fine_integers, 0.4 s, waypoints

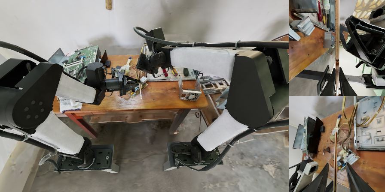R 388 -3 156, 56 41 -72, 5 -88 -47, 39. L 295 14 145, 23 -96 -13, 3 -12 99, 7. Camera -81 5 560, 58 -4 -81, -4 -100 2
38805,-321,15576,-25354,1276,-7934,3928,29531,1442,14483,16890,1999,1808,717

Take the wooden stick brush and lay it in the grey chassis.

39748,612,14392,-25376,1501,-8002,3866,29535,1442,14494,16894,1976,1826,0
